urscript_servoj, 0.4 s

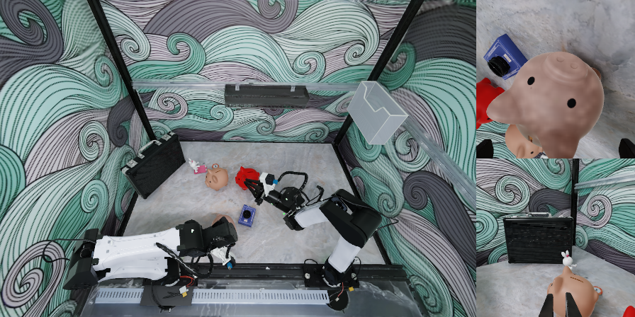R joints 39 101 30 81 -21 4, 300 16 209, 49 86 15, 87 -49 -1, 8. L joints -74 57 39 -50 -27 73, 126 128 113, 53 -19 -82, -48 74 -48, 97. Camera -149 66 868, 66 -1 -75, 0 -100 2
servoj([0.6831, 1.7685, 0.5217, 1.4096, -0.3701, 0.0778]) # right
rq_move(234) # right
servoj([-1.2921, 0.9944, 0.6774, -0.8792, -0.4748, 1.2674]) # left
rq_move(3) # left

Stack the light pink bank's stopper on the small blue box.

rq_move(236) # right
servoj([-1.2293, 1.0383, 0.6055, -0.7265, -0.4505, 1.3350]) # left
rq_move(1) # left
